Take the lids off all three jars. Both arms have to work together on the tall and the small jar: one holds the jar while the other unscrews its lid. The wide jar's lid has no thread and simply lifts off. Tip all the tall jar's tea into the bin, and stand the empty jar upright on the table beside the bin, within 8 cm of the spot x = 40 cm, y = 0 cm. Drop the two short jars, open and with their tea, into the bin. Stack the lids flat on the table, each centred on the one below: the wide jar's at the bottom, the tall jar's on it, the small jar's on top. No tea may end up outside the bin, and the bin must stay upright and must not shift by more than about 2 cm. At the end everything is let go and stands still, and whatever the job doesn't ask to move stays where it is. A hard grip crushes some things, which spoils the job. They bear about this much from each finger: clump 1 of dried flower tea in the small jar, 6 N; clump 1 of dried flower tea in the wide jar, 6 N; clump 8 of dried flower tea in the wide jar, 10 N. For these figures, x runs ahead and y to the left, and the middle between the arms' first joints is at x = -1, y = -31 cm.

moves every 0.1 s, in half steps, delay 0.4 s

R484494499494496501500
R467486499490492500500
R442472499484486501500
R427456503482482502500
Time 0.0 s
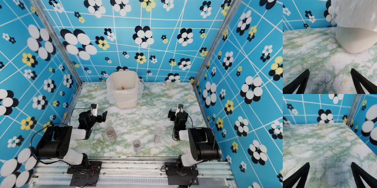C552 R569707370522539590597498478093 L419709368527538589596493474094

R422454500477484501500
R426466490471486500500
R428480482467486499500
R429484476465488498500
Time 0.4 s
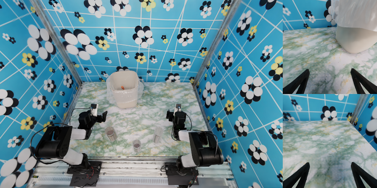C552 R563706369516544588599497484093 L419709368527538589596493474094

R429482473468490497500
R428478470471490497500
R432476468473492496500
R433476466475492497500
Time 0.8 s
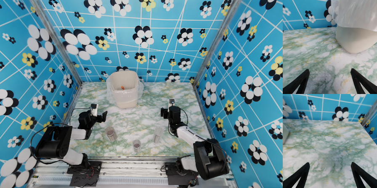C552 R549698369506553585600497496093 L419709368527538589596493474094

R432478465478494497500
R432482465479494495500
R432488465477494494500
R433492466478496492500
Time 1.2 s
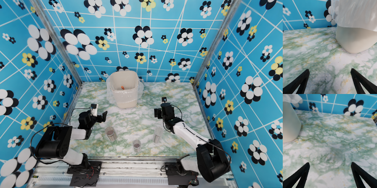C552 R534695365498565576600496507093 L419709368527538589596493474094

R435490464481496492500
R433490463483496493500
R434488462485496494500
R435488464486496493500
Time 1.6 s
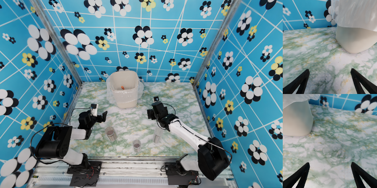C552 R521692360493573568599496515093 L419709368527538589596493474094

R435488464487496494500
R436488463487496494500
R434488462487496494500
R434488462487496494500
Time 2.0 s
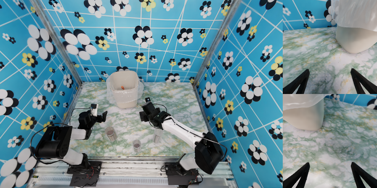C552 R509691355490578562598495521093 L419709368527538589596493474094

R434488462487496494500
R435490460488496492500
R436492458488496492500
R435492457488494492500
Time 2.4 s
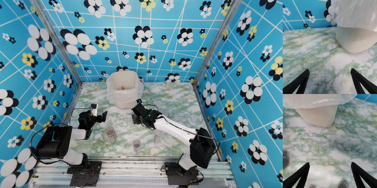C552 R496690349488582555596496528093 L419709368527538589596493474094

R436492458486494493500
R435492457486494493500
R433494456486494493500
R434496452486492493500
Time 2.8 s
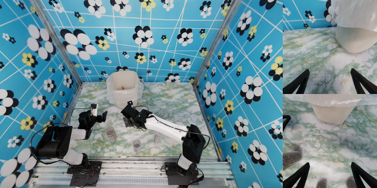C552 R483689343486586550594496533093 L419709368527538589596493474094

R439500451486492493500
R443500453486492493500
R457502460487494494500
R468502468490496493500
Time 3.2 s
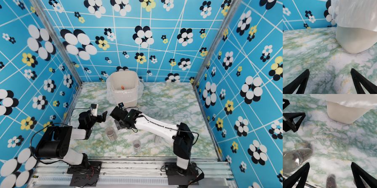C552 R471688337485588544592496538093 L419709368527538589596493474094

R478504472490496493500
R477502474492496494500
R474504475493496495500
R473504472495496494500
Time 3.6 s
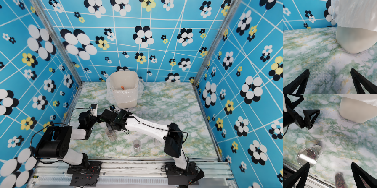C552 R460687332484591539590498542093 L419709368527538589596493474094

R472506473495496494500
R474506475495496494500
R486506481495498494500
R488506482495498494500
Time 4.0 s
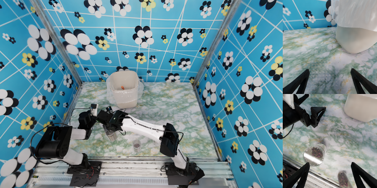C552 R455688328484592535589498545093 L419709368527538589596493474094

R490504483495498494500
R485504483495496497500
R490506483496496495500
R491506482496498495500
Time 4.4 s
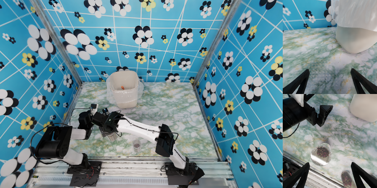C552 R452688326484593534589498546093 L419709368527538589596493474094

R487506484496498495500
R485506483496496495500
R490508483496496495500
R497506486
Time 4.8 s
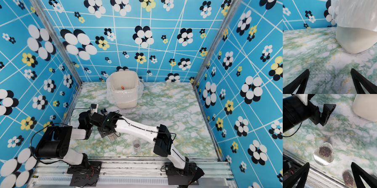C552 R450688325484593532588499547093 L419709368527538589596493474094

R501504488
R501504491
R498502492
R500502493
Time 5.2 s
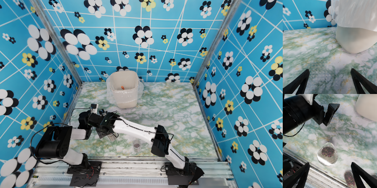C552 R447689324484594531588499548093 L419709368527538589596493474094

R498502492
R500504493
R500504493
R500504493
